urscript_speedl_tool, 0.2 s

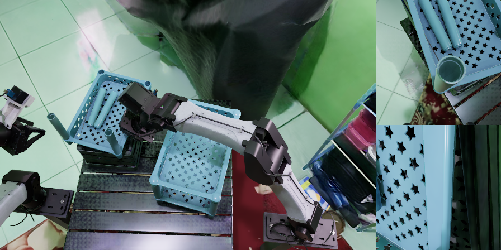R -175 846 437, -55 82 16, 78 58 -23, 12. L -388 727 383, 40 75 52, 82 -4 -57, 42. Camera 984, 0 88 48, 100 0 0

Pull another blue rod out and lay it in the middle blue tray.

speedl(in_tool([0.000, 0.000, 0.000, 0.00, 0.00, 0.00]), a=5) # right
rq_move(255) # right
speedl(in_tool([-0.008, -0.002, 0.043, 0.02, 0.06, 0.03]), a=5) # left
rq_move(138) # left
